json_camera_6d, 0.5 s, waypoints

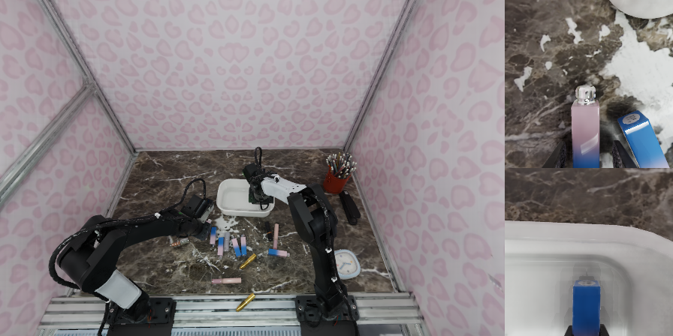R 40 142 1001, 4 36 93, 100 3 -6, 19. L -199 254 915, 14 37 92, 92 31 -26, 39. Camera 885, 1 -64 -77
{"right": {"position": [0.040, 0.142, 1.001], "rotation": [0.046, -0.931, 0.362, 0.998, 0.028, -0.057], "gripper": 0.019}, "left": {"position": [-0.199, 0.254, 0.915], "rotation": [0.378, -0.876, 0.299, 0.916, 0.306, -0.260], "gripper": 0.039}}

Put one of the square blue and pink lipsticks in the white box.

{"right": {"position": [0.032, 0.137, 1.004], "rotation": [0.048, -0.937, 0.345, 0.999, 0.040, -0.031], "gripper": 0.000}, "left": {"position": [-0.199, 0.253, 0.915], "rotation": [0.378, -0.876, 0.298, 0.916, 0.306, -0.260], "gripper": 0.038}}
